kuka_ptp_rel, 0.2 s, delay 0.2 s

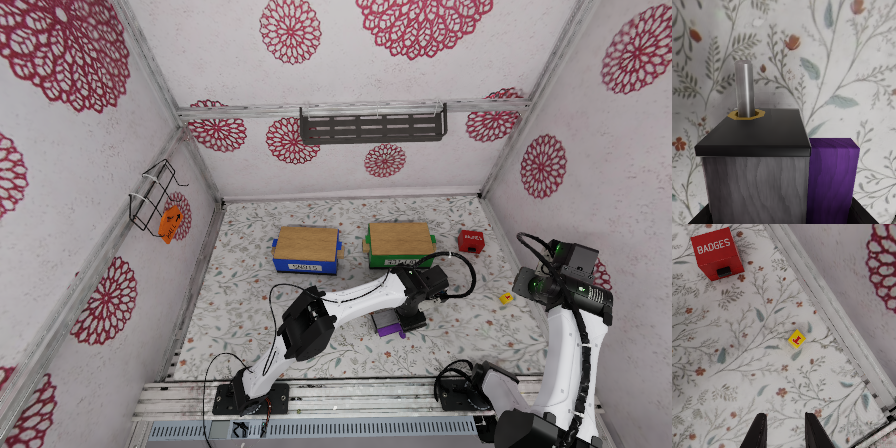R joints -31 55 64 -65 -1 0, 206 -424 229, 50 -28 -82, -50 -86 -1, 24. L joints -65 130 116 -66 2 9, 190 -137 77, 5 -16 -99, -97 -25 -1, 64. Camera -115 52 888, 64 1 -77, -2 -100 -3

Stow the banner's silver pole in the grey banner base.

L: PTP_REL {A1 0.08, A2 -0.31, A3 -0.19, A4 0.22, A5 0.01, A6 0.08}
L: GRIP(22.4)
